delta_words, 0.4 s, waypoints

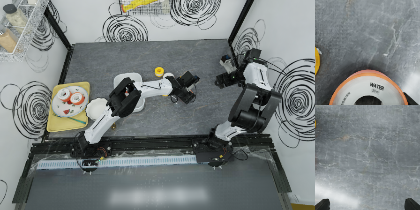R 353 713 516, -17 90 41, 93 1 37, 90. L 169 825 496, 41 85 33, 63 0 -77, 70. Camera 841, 0 89 46, 100 0 0

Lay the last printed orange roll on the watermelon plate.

R open 1 L left 2 up 20 tipaway 0 close 40
